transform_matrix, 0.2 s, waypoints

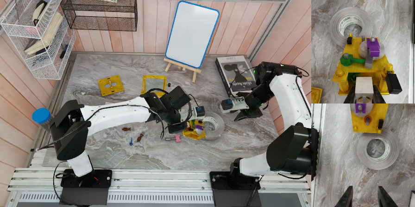R 214 -289 191, -5 29 -95, 98 19 0, 32. L 187 -90 152, 11 -55 -83, -99 -12 -5, 20. Camera -151 41 839, 54 -2 -84, 1 -100 2
right matrix: -0.183 0.982 -0.054 0.214 0.937 0.191 0.293 -0.289 0.298 0.003 -0.955 0.191; gripper: 0.032
left matrix: 0.076 -0.991 0.107 0.187 -0.823 -0.122 -0.555 -0.090 0.563 -0.046 -0.825 0.152; gripper: 0.020

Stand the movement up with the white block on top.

right matrix: -0.184 0.981 -0.053 0.214 0.937 0.192 0.292 -0.289 0.297 0.004 -0.955 0.191
left matrix: 0.055 -0.996 0.074 0.156 -0.936 -0.077 -0.343 -0.030 0.347 -0.051 -0.936 0.157; gripper: 0.000
